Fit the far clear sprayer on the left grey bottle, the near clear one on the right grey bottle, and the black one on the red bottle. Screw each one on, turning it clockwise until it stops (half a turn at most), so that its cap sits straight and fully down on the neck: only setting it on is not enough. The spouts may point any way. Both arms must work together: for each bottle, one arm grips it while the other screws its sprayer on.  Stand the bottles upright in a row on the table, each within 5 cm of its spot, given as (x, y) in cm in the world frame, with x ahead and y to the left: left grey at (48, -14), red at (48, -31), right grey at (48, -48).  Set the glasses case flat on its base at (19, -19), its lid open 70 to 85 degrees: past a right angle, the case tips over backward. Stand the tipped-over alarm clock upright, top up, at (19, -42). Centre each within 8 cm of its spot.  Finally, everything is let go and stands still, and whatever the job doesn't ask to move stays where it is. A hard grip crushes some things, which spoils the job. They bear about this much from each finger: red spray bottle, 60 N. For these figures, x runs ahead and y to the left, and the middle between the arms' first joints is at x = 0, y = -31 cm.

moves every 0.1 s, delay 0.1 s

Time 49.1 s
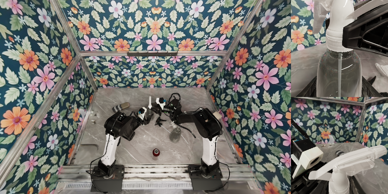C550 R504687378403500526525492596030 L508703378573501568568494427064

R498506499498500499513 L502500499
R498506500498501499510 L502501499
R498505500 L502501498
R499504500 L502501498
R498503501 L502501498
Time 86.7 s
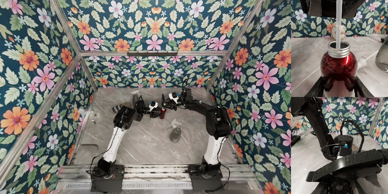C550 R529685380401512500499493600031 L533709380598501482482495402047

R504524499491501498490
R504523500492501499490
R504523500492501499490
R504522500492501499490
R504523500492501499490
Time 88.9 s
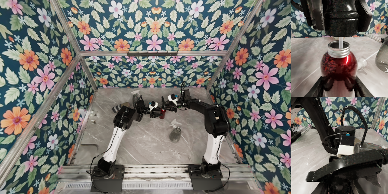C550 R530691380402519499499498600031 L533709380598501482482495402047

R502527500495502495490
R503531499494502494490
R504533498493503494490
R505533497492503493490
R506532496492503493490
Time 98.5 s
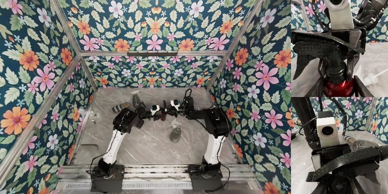C550 R533698376401510508508495600031 L536702375599494510511508401047

R501527498489510489490 L499501502499494500490
R501528500489510490490 L498501503499494500490
R501527500492512493490 L498501505499490501490
R501527500495515495490 L498501506498487501490
R501527502494518500490 L498501508498484501490
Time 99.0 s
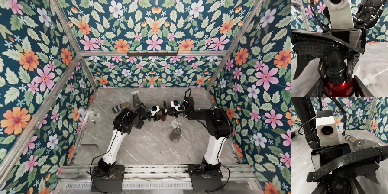C550 R533698374401511509509493599031 L536701374599493510510510401047

R501526507492520503490 L498502513497480501490
R500527512487522503490 L497501518496477501490
R500527515482524503490 L496502521495475500490
R500529515479525498490 L496502521495475500490
R501531512477524494490 L495502520496475500490
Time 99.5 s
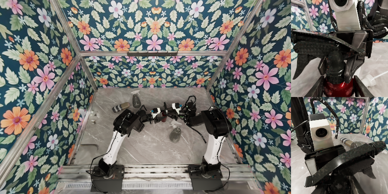C550 R533698372402504519519494598030 L537701372598493518519511402047

R501532511478520489490 L495501519497478501490
R501533510479518485490 L495501519497481501490
R501533509484515484490 L494502519499483502490
R501533507489514484490 L494502518500485502490
R501532507489512491490 L494502518501486503490
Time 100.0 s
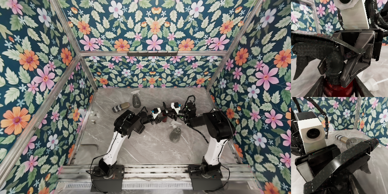C550 R533698373405511528528497596031 L538701372596492526527506404047

R501531506488512498490 L494502517501486503490
R501531506488511499490 L494502516501487503490
R501531506487511498490 L494502516501487503490
R501531506486510497490 L494502516500487503490
R501531505486510496490 L494502515500488503490
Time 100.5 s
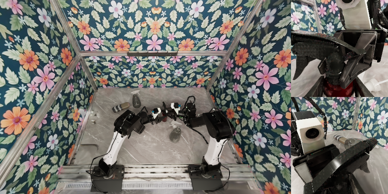C550 R533698374405510530529495596031 L538701373596492528528508404047

R501531505486510496490 L494502515500488503490
R501531505486510495490 L494502515500488503490
R502531505486510495490 L494502515500488503490
R502531505486510495490 L494502515500488503490
R502531505486510495490 L494502515500488503490
R501531505486510495490 L494502514500488503490
R501531504486510495490 L494502514499488502490
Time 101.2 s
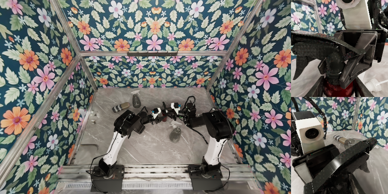C550 R533698374405509530529495595031 L537701373596493529529508405047

R501531505486510495490 L494502514499489502490
R502531505486510495490 L494502514499490501490
R501531505486510495490 L495502514499490501490
R501531504486510495490 L495502514500490501490
R500518502492505497490 L498503506499496500490
R500508499497502499490 L500503498499502500490
R499506499498501499490 L501503497
R499507499497501499490 L501505497499502500525
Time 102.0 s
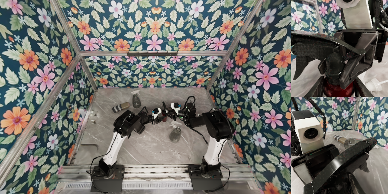C550 R533698374405509530529495595031 L537701373595494530530508405047

R499508499497501499490 L500506497499502500525
R499508499497501499490 L501512497496503500518
R499508500497502499490 L503519494492506502500
R499508500497502499490 L504524493489506502500
R499508500497502499490 L505528493488506503500
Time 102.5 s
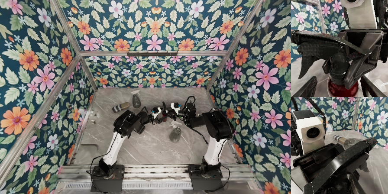C550 R533698374405509530529495595031 L537701374594493533533509406071

R499508499497502499490 L505530493487506503500
R499508499497502499490 L505532493486506504500
R499508499497501499490 L505535493485507504500
R499508499497501499490 L505538493484507505500
R499508499497501499490 L504540492484507505500
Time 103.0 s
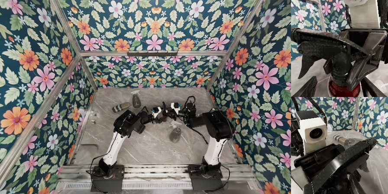C550 R533698374405509530529495595031 L538702375594494533533507406071

R499508500497502499490 L503538490485507505500
R499508500497502499490 L503535490485507505500
R499508500497502499490 L502535489486507505492
R499508499497502499490 L503534489487507505492
R499508499497501499490 L502533489487507505484
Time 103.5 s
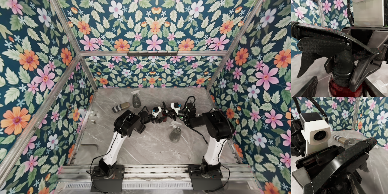C550 R533698374405509530530495595031 L538702375594496533533504406067

R499508499497501499490 L502533490488506505484
R499508498497501499490 L501532491488506505484
R499508498497500499490 L500532493488505504484
R499508497497500499490 L499532493488505504484
R499508497497500499490 L499532493488505504484
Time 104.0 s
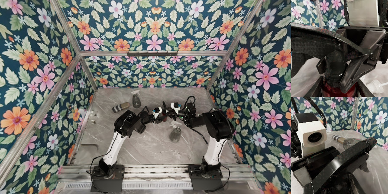C550 R533698374405509531531494595031 L539703374595496531531504405049

R499508497497500499490 L499532493488505504492
R499508497497500499490 L499532493488505504492
R499508498497500499490 L499532493488505504492
R499508497497500499490 L499531494488504504490
R500508497497500499490 L499531494488504505490
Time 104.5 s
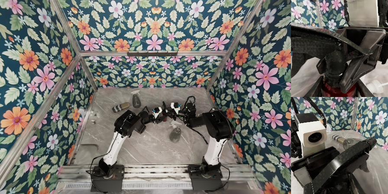C550 R533698375406509531531494595031 L539703374595495531531503405048

R500507497497500499490 L499530494489503506490
R500507497497500499490 L499530494489503506490
R500508497497500499490 L500530494489503506490
R500508497496500499490 L499530494489503506490
R500508497496500499490 L499530494489503506490
R500508497496500499490 L500530494489503506490
R500507497497499499490 L499530494489503506490
R500507497497499499490 L499530494489503506490
R500507497497500499490 L500530494489503506490
R500507497497500499490 L499530494489503506490
R500507497497500499490 L499530494489503506490
R500507497497500499490 L500530494489503506490
R500507497497500499490 L499530494489503506490
R500506497 L499530494489503506490
R500507497497499499490 L499530494489503506490
R500507497 L499530494489503506490
R500507497 L499530494489503506490
R500500498498500499490 L500517495494502503490
R500494499 L501502497499501501490
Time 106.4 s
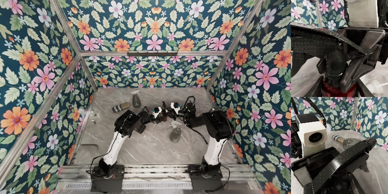C550 R533698375406510532531494595031 L539703374595494530530503405048

R500494499498501499514 L501503497
R500494499499501499513 L501504497
R500495499499500500510 L501504498
R499493500 L501505498
R499493500 L501504498
